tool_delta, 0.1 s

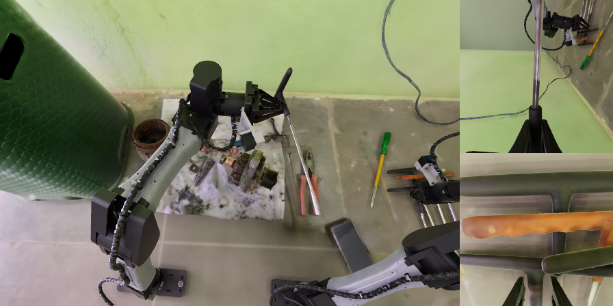R 622 728 129, 6 99 11, 99 -7 7, 28. L 118 444 282, 100 3 -7, -4 100 -4, 13. Camera 756, -1 93 36, 100 1 0

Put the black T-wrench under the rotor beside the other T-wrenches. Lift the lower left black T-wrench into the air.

R501496480501500501502 L500500500500500500487
